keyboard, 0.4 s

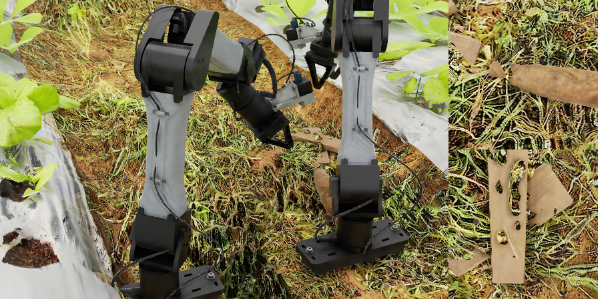R 226 602 1407, -12 99 4, 57 4 82, 75. L 127 656 1206, 63 76 15, 29 -4 -96, 0. Camera 763, 0 49 87, 100 0 0

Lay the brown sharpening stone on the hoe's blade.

L> r2
